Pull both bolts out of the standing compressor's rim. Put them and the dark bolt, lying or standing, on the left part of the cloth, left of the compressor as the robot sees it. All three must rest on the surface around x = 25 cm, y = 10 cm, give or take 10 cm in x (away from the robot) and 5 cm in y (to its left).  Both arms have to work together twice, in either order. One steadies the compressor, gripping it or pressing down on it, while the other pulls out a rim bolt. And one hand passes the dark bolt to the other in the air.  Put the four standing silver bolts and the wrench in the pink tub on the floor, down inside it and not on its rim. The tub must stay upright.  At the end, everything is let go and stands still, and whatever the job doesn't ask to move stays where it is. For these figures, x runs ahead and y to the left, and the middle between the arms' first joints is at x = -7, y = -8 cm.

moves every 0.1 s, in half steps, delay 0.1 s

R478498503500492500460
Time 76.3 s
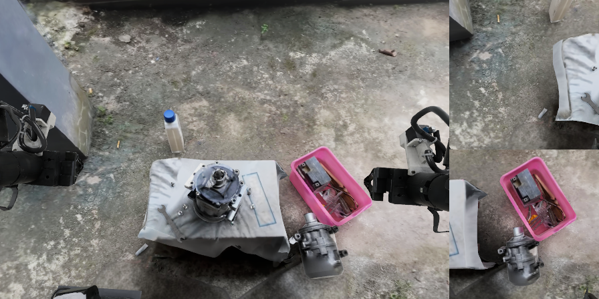C561 R591639306502588547600500495092 L414638314502587549600502493092

R458496505499484502460
R422496500502474501460
R401496497504468501477
R374502493512458501488
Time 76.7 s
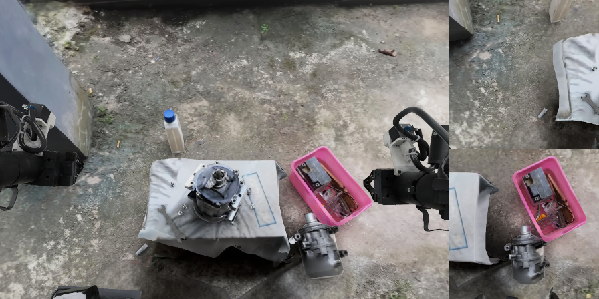C561 R584639306498589546600501504043 L414638314502587549600502493092

R359504492519454505500
R350508488525450510500
R350512485527450514500
R355514478528448516500
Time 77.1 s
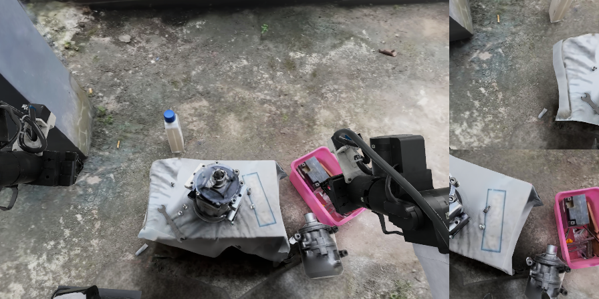C561 R557642306479583551593500537031 L414638314502587549600502493092

R357516475527446521500
R377512476524450521500
R394510474522454520500
R422504477518464516500
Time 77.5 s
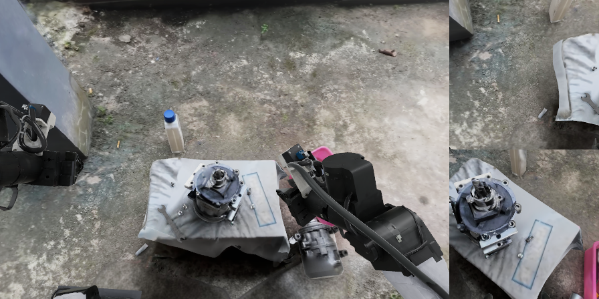C561 R534646305457572555579500562031 L414638314501587549600502493092

R440500476516470512500
R466492481511482509500
R484490485508488506500
R492494497503494502500
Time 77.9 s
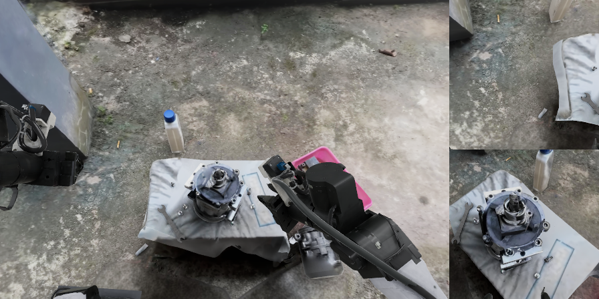C561 R525648303447566552570500571031 L414638314501587549600502493092

R495502504500496500500
R495502504
R495500504
R494494501
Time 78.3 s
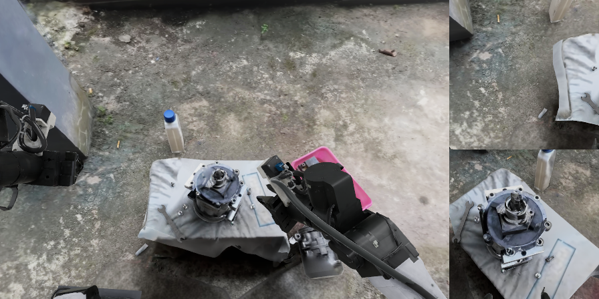C561 R525649303447567551570500572031 L414638314501587549600502493092

R496494499
R496492499
R496494499
R494494498
R494494498
R496492499
R496492499
R496494499
R496492499
R496492499
R478502496503502502500
R462514493503506500500
R442536493501520498500
R434552497500536497500
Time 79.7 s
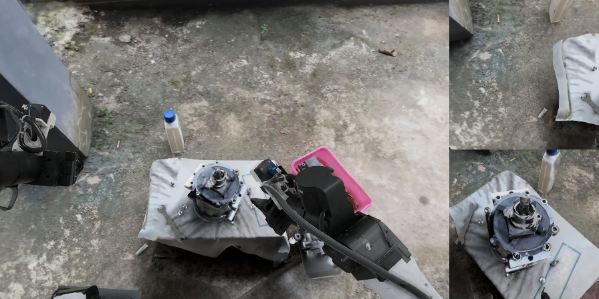C561 R520651302445566552568499573031 L414638314501587549600502493092

R422574500499552494500
R417584506502566494500
R411582510507576498500
R411574514514582501500
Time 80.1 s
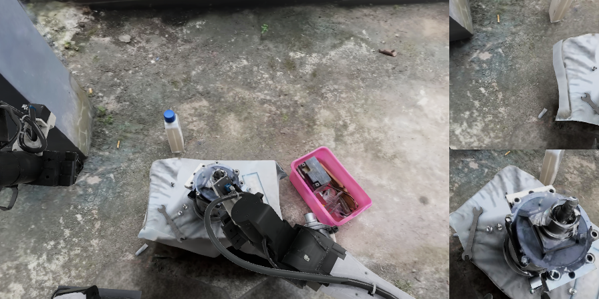C561 R501664298458570558578496562031 L414638314501587549600502493092

R407560522523584510500
R397542532531582519500
R398542537535576527500
R402552538535570530500
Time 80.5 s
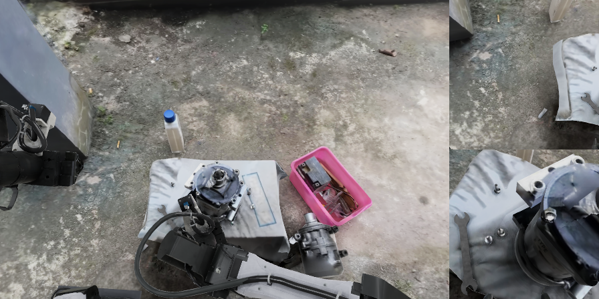C561 R484683297484568572593487533031 L414638314501587549600502493092

R422550536532560530500
R433546534532550530500
R453526532526538528500
R467516530523528523500
